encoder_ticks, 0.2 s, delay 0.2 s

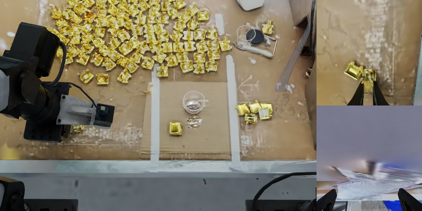R joints -97 93 82 -87 -55 -103, 105 -529 240, 83 -2 -56, -1 -100 4, 94. L joints -14 72 26 -34 9 82, 182 175 15, 13 -20 -97, -98 11 -15, 15. Camera -114 0 721, 43 1 -90, 1 -100 -1
939,3109,2978,1060,1418,878,94,1885,2868,2347,1661,2154,2977,15

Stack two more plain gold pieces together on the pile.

939,3109,2978,1060,1418,878,95,1820,2851,2438,1543,2121,2904,10
